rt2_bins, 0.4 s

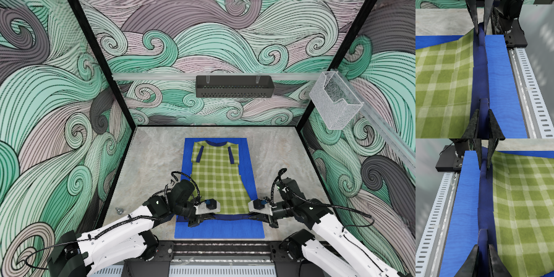R 100 -113 157, -1 82 -57, 100 1 0, 11. L 99 41 158, -4 -82 -57, -100 3 2, 11. Camera -135 57 899, 65 0 -76, 0 -100 0

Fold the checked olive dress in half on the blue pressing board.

0 119 128 116 129 132 128 255 119 128 116 128 133 129 255
